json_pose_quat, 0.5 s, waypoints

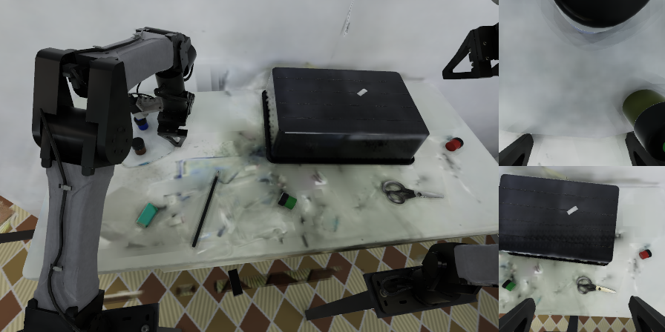R 280 -351 315, 49 1 -87, 1 -100 -1, 92. L 453 166 13, 1 3 -100, 98 -17 1, 92. Camera -27 80 567, 53 -13 -84, -14 -99 6
{"right": {"position": [0.280, -0.351, 0.315], "rotation": [0.005, -0.968, -0.006, -0.251], "gripper": 0.092}, "left": {"position": [0.453, 0.166, 0.013], "rotation": [0.007, -0.766, -0.643, -0.013], "gripper": 0.092}}

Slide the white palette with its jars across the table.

{"left": {"position": [0.453, 0.200, 0.014], "rotation": [0.016, -0.768, -0.640, -0.022]}}
